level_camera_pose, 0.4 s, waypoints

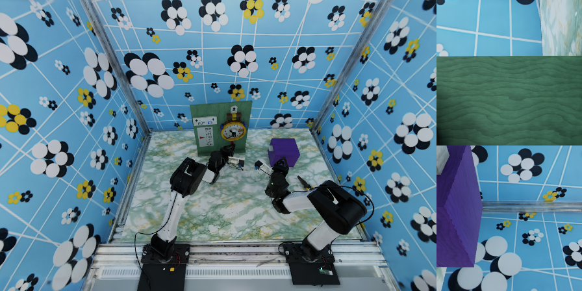R 304 721 493, 46 0 89, 1 -100 0, 29. L 74 805 654, 57 5 82, -2 100 -4, 29. Camera 893, -1 77 64, 100 2 0
R576680373546500589501400500029 L519701414557505582498600496029

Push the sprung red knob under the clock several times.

L519698414557502582499600498028
